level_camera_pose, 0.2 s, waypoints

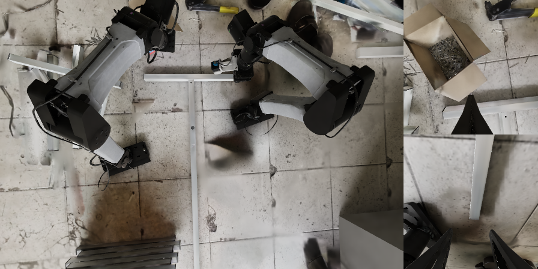R 192 626 250, 2 100 -2, -8 2 100, 65. L -97 581 339, 2 90 43, 99 2 -10, 1. Camera 708, 8 100 -1, 100 -8 0
R548656312502600498492502600065 L476645335502590543599502490001

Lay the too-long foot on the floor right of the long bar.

R540657314501600499497501600065 L472641344506589546599500488000
